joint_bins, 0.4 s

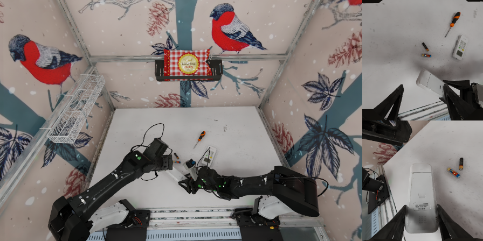R joints 64 86 27 26 -4 26, 157 43 74, 31 78 -54, 72 -56 -41, 56. L joints -39 65 51 -48 -2 -39, 216 137 146, 39 -26 -88, -5 -96 26, 75. Camera -117 55 875, 64 -1 -77, -1 -100 0

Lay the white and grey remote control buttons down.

141 136 134 121 145 115 109 127 143 134 115 129 72 208
